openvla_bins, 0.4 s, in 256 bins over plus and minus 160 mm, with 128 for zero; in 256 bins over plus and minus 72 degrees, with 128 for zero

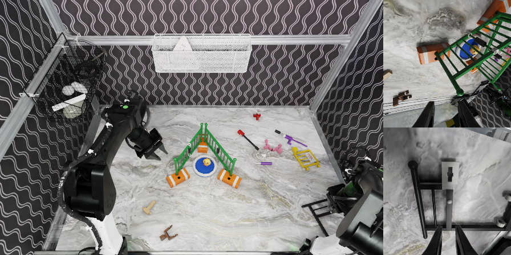R 513 295 829, 1 64 77, 25 74 -62, 18. L -110 99 841, 51 56 65, 74 -67 0, 32. Camera 891, -1 -63 -78

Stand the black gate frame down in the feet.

130 135 137 128 128 128 48 128 128 128 128 128 128 86
